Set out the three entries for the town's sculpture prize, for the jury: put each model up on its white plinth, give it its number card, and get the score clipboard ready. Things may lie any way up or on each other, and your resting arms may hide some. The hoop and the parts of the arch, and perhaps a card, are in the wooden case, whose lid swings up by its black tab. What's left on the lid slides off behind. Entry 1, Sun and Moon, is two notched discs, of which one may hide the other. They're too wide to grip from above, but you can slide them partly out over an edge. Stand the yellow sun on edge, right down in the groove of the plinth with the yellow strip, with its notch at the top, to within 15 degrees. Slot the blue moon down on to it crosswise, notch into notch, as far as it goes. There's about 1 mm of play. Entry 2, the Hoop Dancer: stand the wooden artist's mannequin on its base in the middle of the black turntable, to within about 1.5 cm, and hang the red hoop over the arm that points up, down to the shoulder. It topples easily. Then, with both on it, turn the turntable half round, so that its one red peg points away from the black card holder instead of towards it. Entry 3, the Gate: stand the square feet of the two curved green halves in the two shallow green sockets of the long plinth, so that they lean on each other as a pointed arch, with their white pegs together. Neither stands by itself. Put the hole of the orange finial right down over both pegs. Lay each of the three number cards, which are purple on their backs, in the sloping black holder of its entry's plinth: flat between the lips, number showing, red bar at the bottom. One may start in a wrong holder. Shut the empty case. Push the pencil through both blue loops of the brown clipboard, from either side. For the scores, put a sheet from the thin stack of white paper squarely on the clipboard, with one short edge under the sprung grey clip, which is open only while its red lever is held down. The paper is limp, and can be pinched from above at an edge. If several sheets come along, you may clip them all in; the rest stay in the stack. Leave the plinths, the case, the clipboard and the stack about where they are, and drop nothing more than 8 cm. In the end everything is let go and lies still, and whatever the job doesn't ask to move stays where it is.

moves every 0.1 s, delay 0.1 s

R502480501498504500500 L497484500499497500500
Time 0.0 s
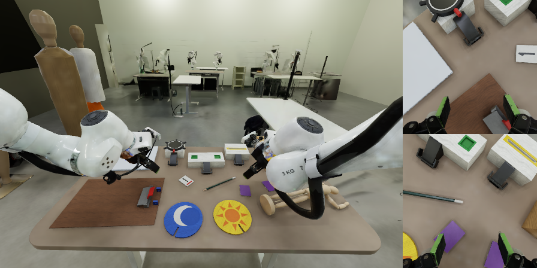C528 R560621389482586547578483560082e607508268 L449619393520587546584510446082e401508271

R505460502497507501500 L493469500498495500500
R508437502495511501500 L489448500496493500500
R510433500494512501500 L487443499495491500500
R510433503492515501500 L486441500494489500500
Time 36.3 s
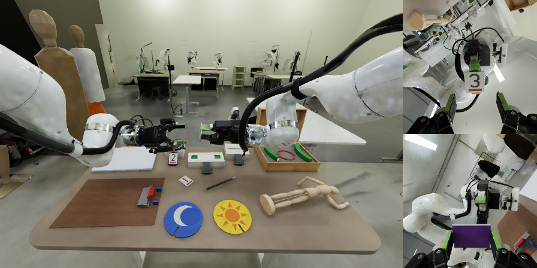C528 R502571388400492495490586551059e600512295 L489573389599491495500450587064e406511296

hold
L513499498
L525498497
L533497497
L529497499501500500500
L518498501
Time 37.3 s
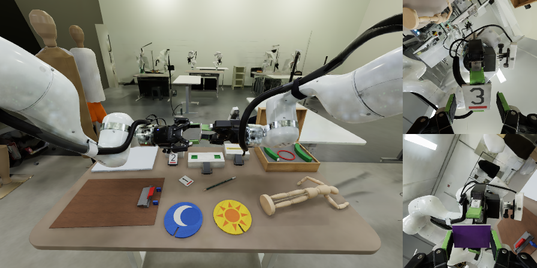C528 R502571388400492495490586551059e600512295 L504572387599491495500449586064e409511296

L501500502500500500460
L500501502500500500460
L500500501500501500460
L500501500500501500460
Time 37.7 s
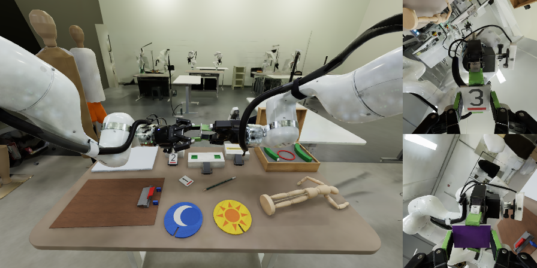C528 R502571387400492495490586551059e600512295 L505572388599491495500449586044e409511296

L500501500500501500460
L500501500500501500460
hold
hold
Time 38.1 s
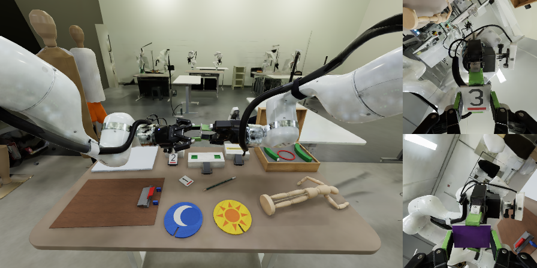C528 R503571388400492495490586551059e600512295 L505572388599491494500450586043e409511296

hold
hold
R499499499500500501517
R499499499500500501517
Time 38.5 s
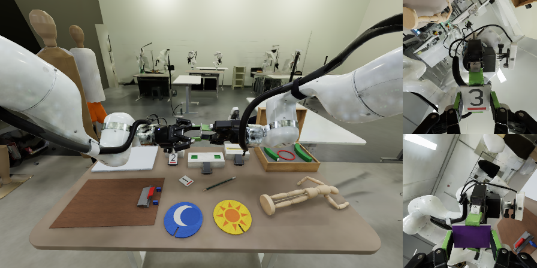C528 R503571388400492495490586551059e600512295 L505572388599491494500449586043e409511297

R499499500500500501517
R500501500500500500512
R515503502
R528504501 L500498500
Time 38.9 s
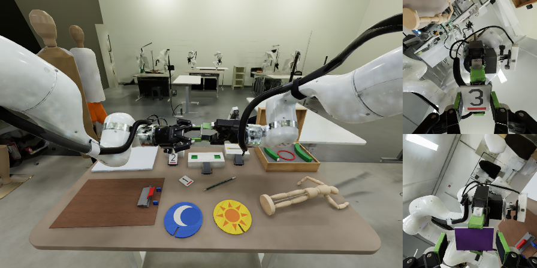C528 R503571388401491495490586551076e601512295 L505572388599491494501449586043e410511297

R541503500499500498500
R542502498499500496500
R549499495497502484500 L500505502507497508490
R558497492495504474500 L501511505514496516490
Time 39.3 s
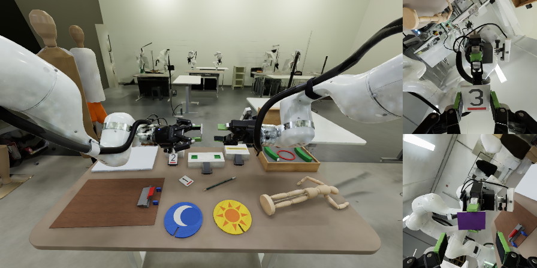C528 R518572389400497496495587549076e604511290 L505573388600493494501448585043e409511296

R564493490494507468500 L503514506519494523490
R562494488494507469500 L504516506521494524490
R561502492494508469500 L504521507523494526490
R563500493494508469500 L503519506522495526490
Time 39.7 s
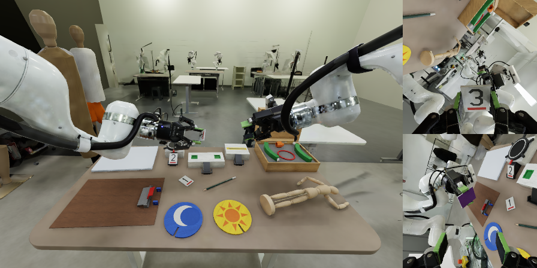C528 R544570386408539504537583541076e607508269 L506579391597524505514428568043e406509288

R563496492494510469500 L502520508521497528490
R563496491494510470500 L503522508520499529490
R564498492496511470500 L503523510518501530490
R564498492496511470500 L502523511517503530490
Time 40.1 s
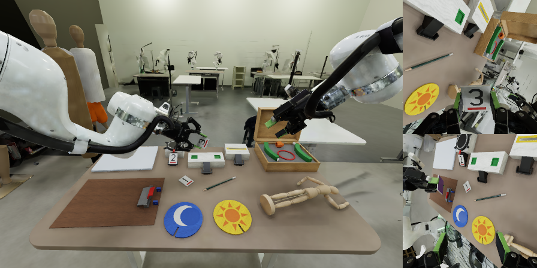C528 R571569383435575512574561527076e605509256 L507587394580556521544422545043e407508284

R564496492497512469500 L502526512515504531490
R564496492497512469500 L502523512512504528490
R538498495498507482500 L501516509508502520490
R531499495499506486500 L501516510507503519490
